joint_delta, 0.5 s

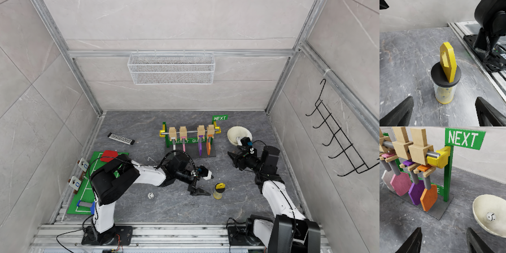R joints -11 62 25 9 -43 -20, 324 -252 168, 77 54 -34, 58 -81 1, 58. L joints -51 114 53 28 48 25, 190 -132 85, -23 -91 -36, -97 24 1, 79. Camera -128 -44 890, 64 0 -77, 0 -100 0

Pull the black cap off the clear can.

R500500500500500500501 L478515500540468470501
